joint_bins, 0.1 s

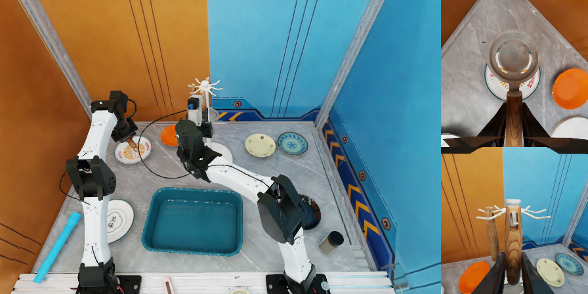R joints 48 115 97 22 61 -5, 467 2 351, 98 -22 4, -22 -98 3, 23. L joints 2 143 148 -78 -7 -37, 539 342 134, 30 13 -94, 62 -78 9, 23. Camera -124 -54 868, 64 0 -77, -1 -100 0

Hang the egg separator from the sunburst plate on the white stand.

128 128 127 129 128 128 50 128 127 127 127 130 128 47
